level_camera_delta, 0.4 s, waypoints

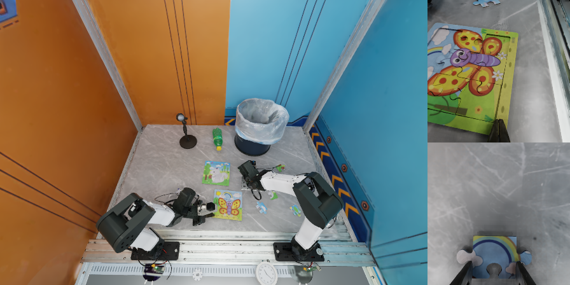R 189 880 436, 4 91 42, 99 0 -11, 40. L -14 878 271, 81 58 5, 6 0 -100, 0. Camera 897, 0 77 64, 100 1 0

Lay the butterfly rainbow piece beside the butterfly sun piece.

R474461487502501502497 L492511494495498506500
